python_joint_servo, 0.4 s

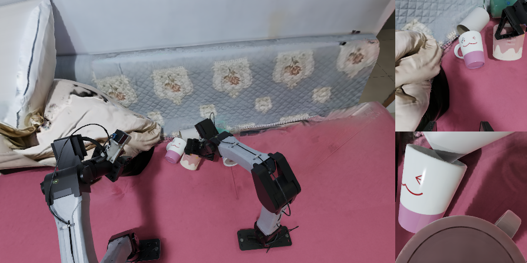R joints 29 101 69 -28 -14 42, 358 -11 130, 32 44 -84, -8 -87 -49, 83. L joints 14 59 77 -70 32 47, 245 217 346, 62 -40 -67, -64 -75 -15, 35. Camera -103 -8 952, 57 -3 -82, -9 -100 -3
right.servo_j([0.501, 1.758, 1.211, -0.496, -0.238, 0.729])
right.gripper.move(0.083)
left.servo_j([0.238, 1.032, 1.335, -1.224, 0.558, 0.813])
left.gripper.move(0.035)

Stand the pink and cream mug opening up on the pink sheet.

right.servo_j([0.474, 1.749, 1.311, -0.647, -0.518, 0.966])
right.gripper.move(0.042)
left.servo_j([0.230, 0.904, 1.177, -1.103, 0.786, 1.057])
left.gripper.move(0.034)
